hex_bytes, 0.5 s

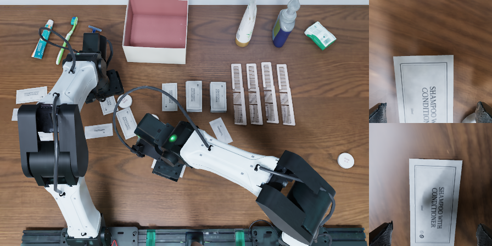R -36 839 176, -15 99 3, 31 1 95, 61. L -232 859 391, -9 98 18, 94 2 33, 64. Camera 891, 1 95 32, 100 -1 0

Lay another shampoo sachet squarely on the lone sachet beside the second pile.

80080080080080080055A7ED7FF83D8037F58094ED
